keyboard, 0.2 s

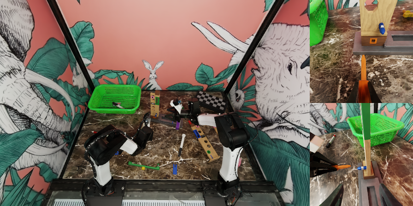R 93 757 544, -92 30 26, 30 11 95, 55. L -43 835 472, 16 51 84, 98 3 -20, 13. Camera 879, 1 77 64, 100 -1 0

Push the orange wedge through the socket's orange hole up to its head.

L> d8 f5 w4 e1 x13
